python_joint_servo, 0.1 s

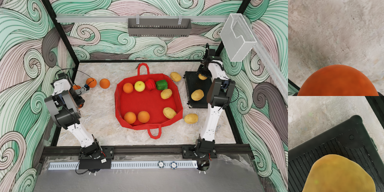R joints -10 129 115 -52 9 18, 520 -419 100, 36 -21 -91, -49 -87 1, 59. L joints 26 103 74 -56 -1 68, 307 462 74, 8 6 -100, -66 -75 -9, 74. Camera -200 33 949, 54 -1 -84, -1 -100 1
right.servo_j([-0.170, 2.256, 1.999, -0.915, 0.156, 0.312])
right.gripper.move(0.059)
left.servo_j([0.457, 1.789, 1.292, -0.975, -0.020, 1.185])
left.gripper.move(0.074)

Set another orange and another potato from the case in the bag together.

right.servo_j([-0.016, 2.057, 1.862, -0.968, 0.164, 0.363])
right.gripper.move(0.017)
left.servo_j([0.265, 1.602, 1.272, -1.105, 0.025, 0.776])
left.gripper.move(0.033)
